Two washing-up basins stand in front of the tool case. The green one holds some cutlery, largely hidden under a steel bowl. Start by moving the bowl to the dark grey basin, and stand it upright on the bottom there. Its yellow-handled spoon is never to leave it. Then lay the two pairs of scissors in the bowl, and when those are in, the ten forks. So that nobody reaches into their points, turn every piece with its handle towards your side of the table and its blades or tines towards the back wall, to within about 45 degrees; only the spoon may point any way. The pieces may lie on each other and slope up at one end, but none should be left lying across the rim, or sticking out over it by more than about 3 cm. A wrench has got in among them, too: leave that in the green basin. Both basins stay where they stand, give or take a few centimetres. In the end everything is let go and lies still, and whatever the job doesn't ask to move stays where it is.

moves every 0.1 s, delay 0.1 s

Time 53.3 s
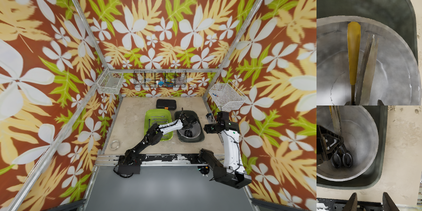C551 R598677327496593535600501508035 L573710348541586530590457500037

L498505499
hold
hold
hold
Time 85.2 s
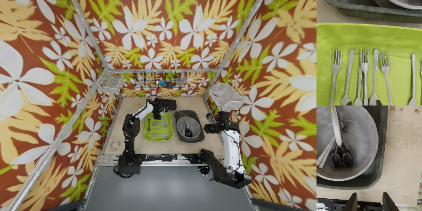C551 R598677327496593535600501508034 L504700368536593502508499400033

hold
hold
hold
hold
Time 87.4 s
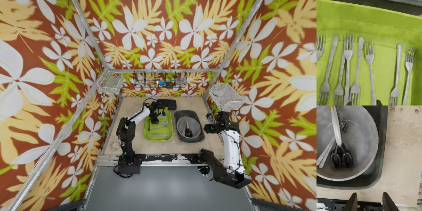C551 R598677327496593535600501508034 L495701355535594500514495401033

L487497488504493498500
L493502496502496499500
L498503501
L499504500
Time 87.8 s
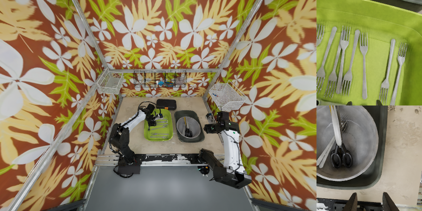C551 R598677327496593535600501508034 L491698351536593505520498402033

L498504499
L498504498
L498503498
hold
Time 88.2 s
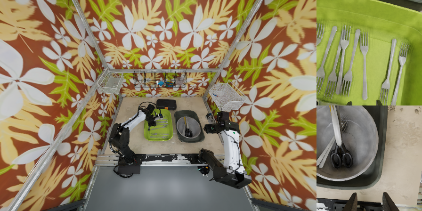C551 R598677327496593535600501508034 L491700351536593506521498402033

L500498500
L500497501
hold
hold
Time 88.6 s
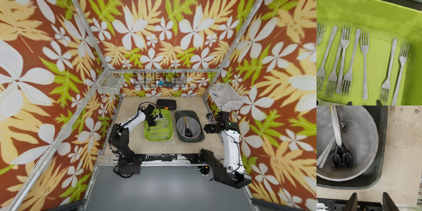C551 R598677327496593535600501508034 L491699351536593507521499402033

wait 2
L505512501
L510523503
L516541504500499500500
L522555506
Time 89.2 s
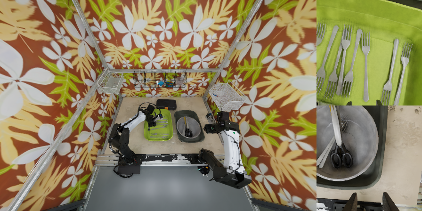C551 R598677327496593535600501508034 L491702351537593508522500402033

L524556507
L523547509
L518531510
L515522508503499499500
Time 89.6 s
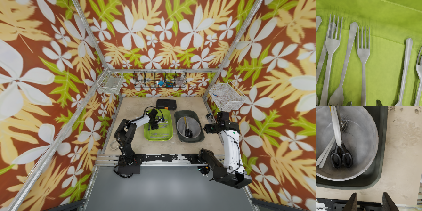C551 R598677327496593535600501508034 L496718352535593506522498402033

L510519504
L508520501
L505520498
L503519497
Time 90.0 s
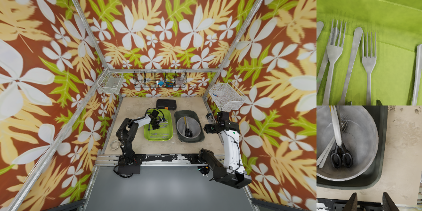C551 R598677327496593535600501508034 L499721354537593509523501403033

L503515496
L502512497
L502511496
L502511496497501501500
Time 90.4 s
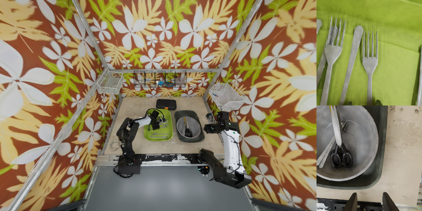C551 R598677327496593535600501508034 L499722354537592510524501403033

L502511495497501501500
L502511495497501501500
L502509496
L502508496
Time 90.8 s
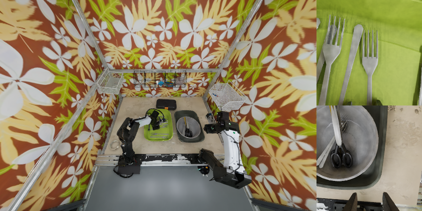C551 R598677327496593535600501508034 L499723354537593510524501403033

L502508496
L502508496
L502508496498501501467
L502508496498501501467
L501508495498501501483
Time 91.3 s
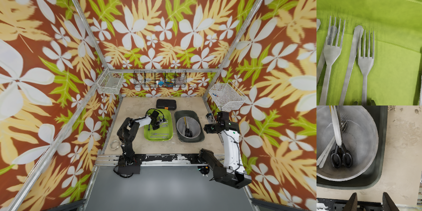C551 R598677327496593535600501508034 L499723354537592510524501403018

L501508495498501501483
L501507496498501501483
L501507495
L501508495
L501508495
L501507495
L501507495
L501507495
L501508495
L501507495
L501500496
L500494496
L497475496
L494456496
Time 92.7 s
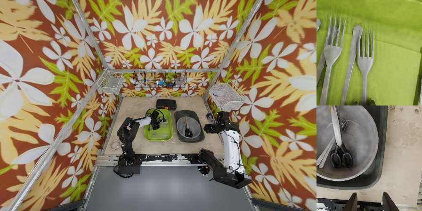C551 R598677327496593535600501508034 L499723354536593509523501403018

L493434497499499500490
L492417500501497498490
L505420501499489498490
L516434499495481499490
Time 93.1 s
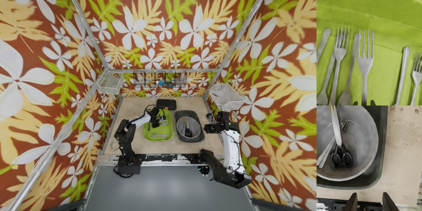C551 R598677327496593535600501508034 L499708353536593508524499403018

L535458498489469499490
L552476496486460499490
L564490496484453498490
L567494498484448497490
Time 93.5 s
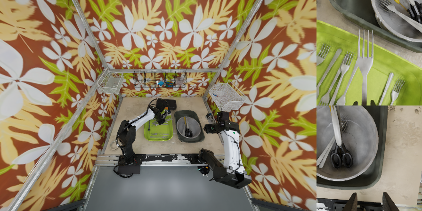C551 R598677327496593535600501508034 L514695353535593510547491412018

L569491499487445494490
L570488499489443492490
L570490495491444490490
L569493493492445489490
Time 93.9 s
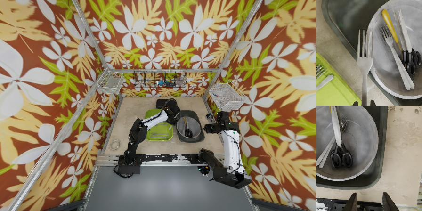C551 R598677327496593535600501508034 L539697350533593513580479444018

L558503494494451490490
L547509497496456491490
L527516503498466494490
L516517510501475494490
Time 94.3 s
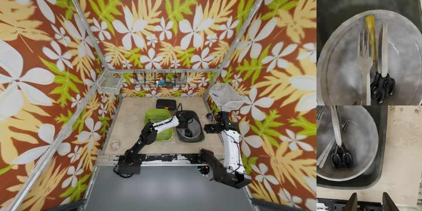C551 R598677327496593535600501508034 L559703343532593519594471483018

L507510514503484495490
L503509514503490496490
L500504513503494498490
L500499512503496498490
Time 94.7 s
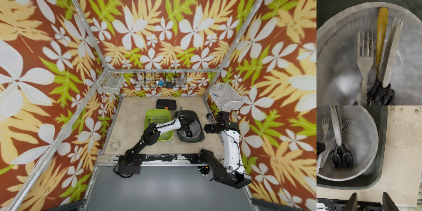C551 R598677327496593535600501508034 L562708342532592523595468497018

L499497511503497499514
L498497511503497500510
L497498510503497500508
L497498510503497500500
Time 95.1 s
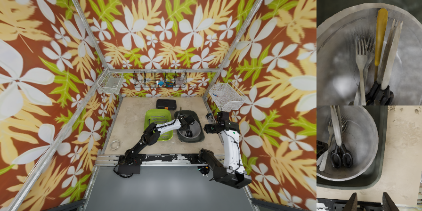C551 R598677327496593535600501508034 L563708343533591523594466498028

L498498508503498500500
L497498506
L497499504
L498499502
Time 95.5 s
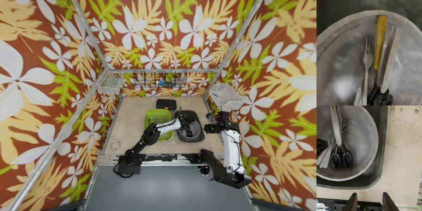C551 R598677327496593535600501508034 L563708345533591526594466499028

L499498501
L500497500
L500497500
L500497500
L500498500
L500498500
L500497499
L500498499
L500498499
L500498499
L501497499
L501497500
L501497500
L501497500
L501497500
L501497500
L501497500
L501497500
L501497500
L501497500
L501497500
L501498500
L501498500
L500488500
L500479500500501500500
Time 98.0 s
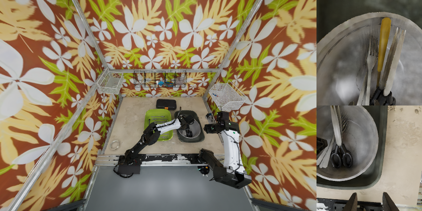C551 R598677327496593535600501508034 L562708345532591526594467499028

L491469505500507502506
L482465510501513504506
L462474517502525508500
L448479523503535511500
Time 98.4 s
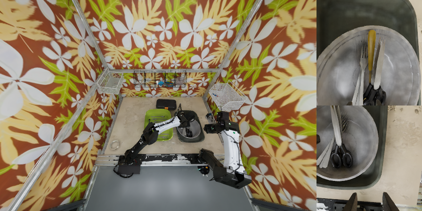C551 R598677327496593535600501508034 L561699348534590526594466493032

L439486525505544512500
L435495523507550513500
L434507516508554513500
L437512512508557512500
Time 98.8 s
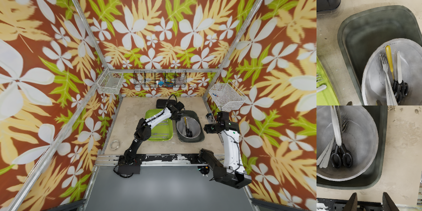C551 R598677327496593535600501508034 L541691361534592520588476460032

L439514510510558509500
L441514509511559507500
L443516506512557504500
L448515506512556501500
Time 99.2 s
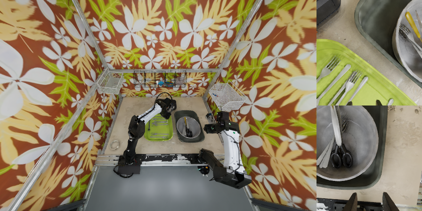C551 R598677327496593535600501508034 L519694367532594511560489421032

L460515502510549499500
L471512501509542498500
L488509497506530497500
L499505494503520497500
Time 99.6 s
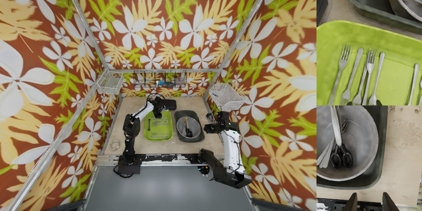C551 R598677327496593535600501508034 L503698371533594506524497403032

L506502493501513497500
L505502493500508497500
L505503493499505497500
L505503493499504497500
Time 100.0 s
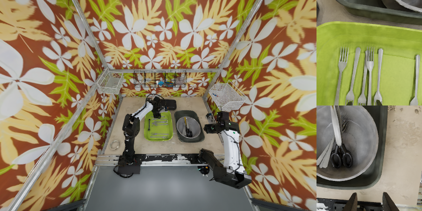C551 R598677327496593535600501508034 L503698371535594505513500401032

L504503494498502498500
L503502496
L502501497
L501501498
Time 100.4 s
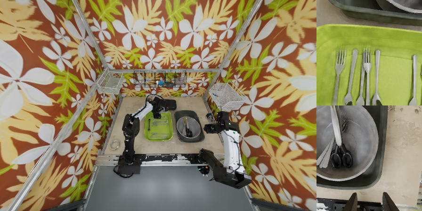C551 R598677327496593535600501508034 L503699370537593503510499401032

L501501498
L500501499
hold
hold
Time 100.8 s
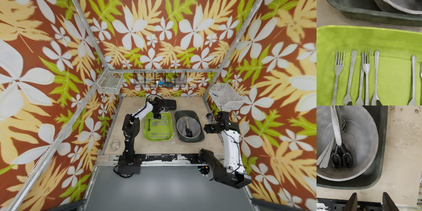C551 R598677327496593535600501508034 L504699369537593503510499401032

hold
L498496490500501500500
L498492480
L497485462500504500500
L497479452501506499500
L494484442502506499500
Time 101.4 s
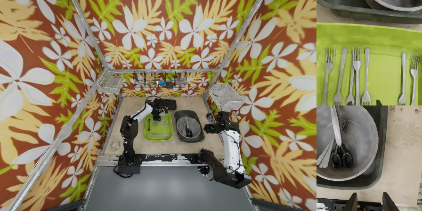C551 R598677327496593535600501508034 L503697361536593500507498400032

L491492438501506500500
L489506440500506500500
L489514447500505500500
L490519461501503500500
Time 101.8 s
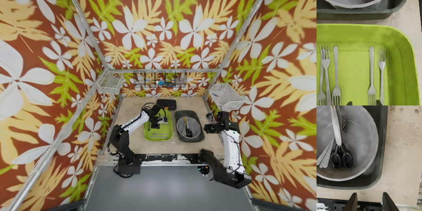C551 R598677327496593535600501508034 L499694338537593497497498400032

L493517471501502500500
L499509489
L502504500
L503501506
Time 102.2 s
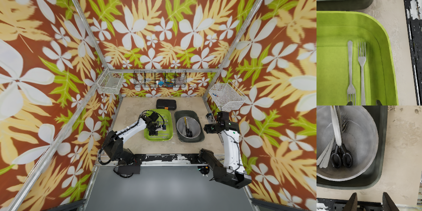C551 R598677327496593535600501508034 L496699327537593495493498400032

L501501505
L500502504
L500502504
L500502503
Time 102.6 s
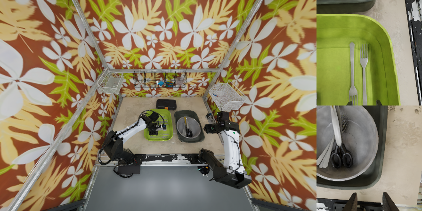C551 R598677327496593535600501508034 L497699328538593496493499400032

L499502503
L499502502
L499502502
L500502501
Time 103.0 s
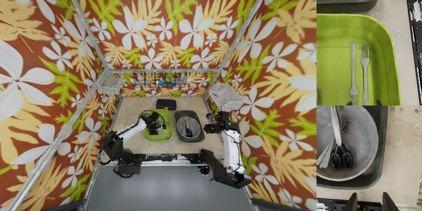C551 R598677327496593535600501508034 L497699328537593497494499400032

hold
hold
hold
hold
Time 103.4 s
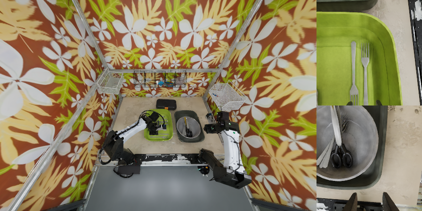C551 R598677327496593535600501508034 L497699329537593497494499400032

hold
L499512500500500500496
L498524500
L499542498500499500500
L502552499
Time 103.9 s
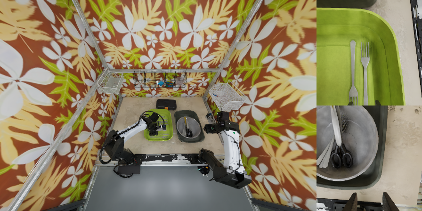C551 R598677327496593535600501508034 L496704328536593497495499400030

L508546502502498499500
L514537506503499497500
L516522508504499496500
L514515508504499496500
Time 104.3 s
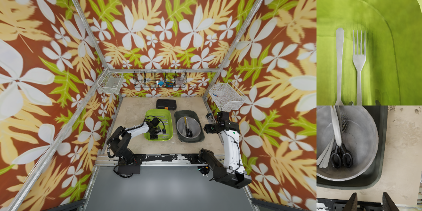C551 R598677327496593535600501508034 L497719326534594495495496400030

L509511504503499497500
L506512501
L502511499
L500510499
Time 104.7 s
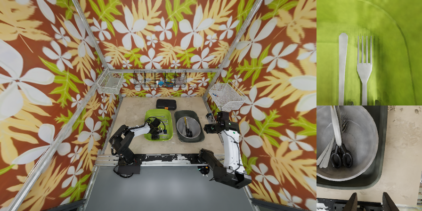C551 R598677327496593535600501508034 L500723328537593498496499400030

L500507499
L500507499
L499507499
L499507499
L499507499
L500507499
L499507499
L499507499
L499507499
L499507499
L500506499500500500471
L499507499500500500471
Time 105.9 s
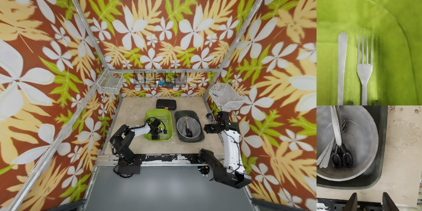C551 R598677327496593535600501508034 L500723328537593498497500400024

L498507496499500501483
L498506496499500501483
L497506496499500501483
L497506496
L498506496
L498506496
L497506496
L497506496
L497506496
L497506496
L498506496
L497500496
L497493497
L494475497
L491456497
